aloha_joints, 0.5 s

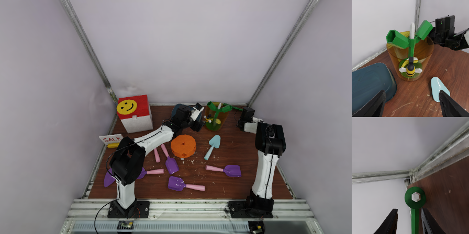R joints -11 138 88 27 27 98, 600 -500 53, 70 -61 -37, -33 19 -93, 31. L joints -37 111 84 2 14 5, 433 -78 203, 55 -73 -41, -79 -61 4, 79. Camera -49 63 800, 64 1 -77, 0 -100 -1
[-0.646, 1.937, 1.466, 0.041, 0.244, 0.083, 0.85, -0.188, 2.404, 1.530, 0.470, 0.476, 1.703, 0.33]

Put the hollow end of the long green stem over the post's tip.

[-0.646, 1.937, 1.466, 0.041, 0.244, 0.083, 0.86, -0.210, 2.522, 1.678, 0.420, 0.462, 1.666, 0.34]
